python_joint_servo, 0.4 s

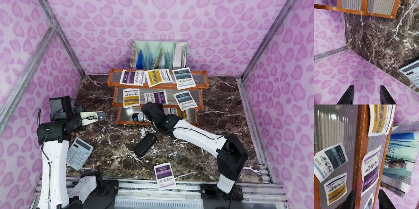R joints 54 103 82 -23 34 -63, 360 34 201, 79 16 -59, 57 13 81, 34. L joints 9 59 76 -66 0 90, 258 348 290, 62 10 -78, -77 -13 -63, 36. Camera -97 1 973, 52 2 -85, 4 -100 -1
right.servo_j([0.950, 1.798, 1.437, -0.406, 0.587, -1.092])
right.gripper.move(0.034)
left.servo_j([0.154, 1.038, 1.320, -1.147, -0.003, 1.579])
left.gripper.move(0.036)

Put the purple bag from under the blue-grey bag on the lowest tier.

right.servo_j([1.054, 1.661, 1.404, -0.580, 0.680, -0.979])
